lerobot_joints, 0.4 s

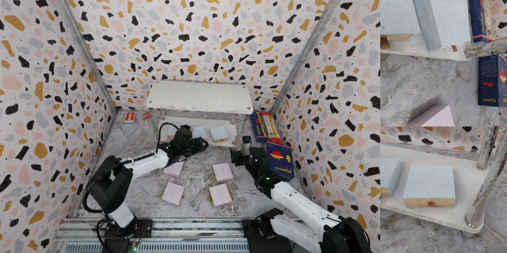R joints 22 58 26 8 10 4, 323 -202 175, 90 18 -40, 20 -98 0, 68. L joints -39 95 58 2 13 -53, 344 -23 161, 49 -68 -55, -9 -66 74, 70. Camera -117 52 870, 64 -2 -77, -1 -100 2
{"right_j1.pos": 21.9, "right_j2.pos": 57.8, "right_j3.pos": 25.5, "right_j4.pos": 8.1, "right_j5.pos": 9.5, "right_j6.pos": 4.0, "right_grip.pos": 72, "left_j1.pos": -39.2, "left_j2.pos": 95.3, "left_j3.pos": 58.4, "left_j4.pos": 2.3, "left_j5.pos": 12.6, "left_j6.pos": -53.5, "left_grip.pos": 73}

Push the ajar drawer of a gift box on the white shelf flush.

{"right_j1.pos": 21.9, "right_j2.pos": 57.8, "right_j3.pos": 25.5, "right_j4.pos": 8.1, "right_j5.pos": 9.5, "right_j6.pos": 4.0, "right_grip.pos": 74, "left_j1.pos": -39.1, "left_j2.pos": 92.3, "left_j3.pos": 58.5, "left_j4.pos": 3.4, "left_j5.pos": 13.0, "left_j6.pos": -53.8, "left_grip.pos": 74}
